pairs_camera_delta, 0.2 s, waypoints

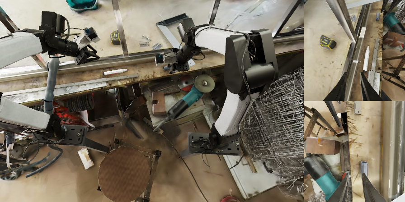R 88 -151 773, -39 33 86, -17 -94 28, 32. L -246 -202 717, 57 -3 82, 41 87 -26, 31. Camera 823, 0 -37 -93

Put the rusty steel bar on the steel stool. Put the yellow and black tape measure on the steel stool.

R: position x=+19 y=+14 z=-15 rotation rx=+2.5 ry=+0.5 rz=-0.2 grip=+1 | L: position x=-2 y=-28 z=+9 rotation rx=-7.6 ry=-10.3 rz=-11.6 grip=+1
